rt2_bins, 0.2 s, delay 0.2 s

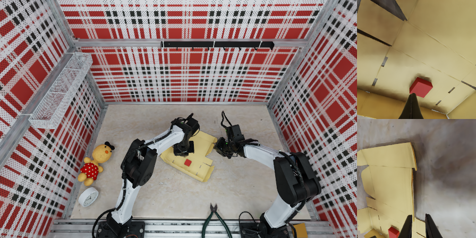R 377 -145 56, 40 36 -84, -43 -74 -52, 18. L 337 29 58, 0 -9 -100, 2 -100 9, 0. Camera -96 57 911, 62 1 -78, 1 -100 0

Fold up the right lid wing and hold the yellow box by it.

0 133 132 121 127 128 127 207 129 128 116 128 129 131 255
